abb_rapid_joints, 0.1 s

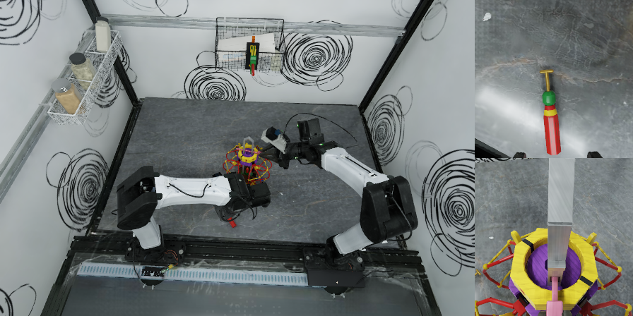R joints 20 86 57 -16 -48 -38, 307 -51 199, 17 86 -48, 98 -19 1, 10. L joints -71 96 67 -65 -19 -103, 140 60 104, 29 15 -94, 51 -86 2, 40. Camera -197 24 930, 55 1 -84, 4 -100 1
T_ROB_R: MoveAbsJ [20.4,85.5,56.5,-16.1,-48.0,-38.3], vmax, fine, tool0;
T_ROB_R: g_MoveTo 9.9;
T_ROB_L: MoveAbsJ [-71.4,95.7,67.4,-65.0,-18.8,-102.6], vmax, fine, tool0;
T_ROB_L: g_MoveTo 40.2;

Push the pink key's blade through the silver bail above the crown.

T_ROB_R: g_MoveTo 0.0;
T_ROB_L: MoveAbsJ [-72.5,96.5,68.7,-66.9,-17.4,-107.5], vmax, fine, tool0;
T_ROB_L: g_MoveTo 41.0;
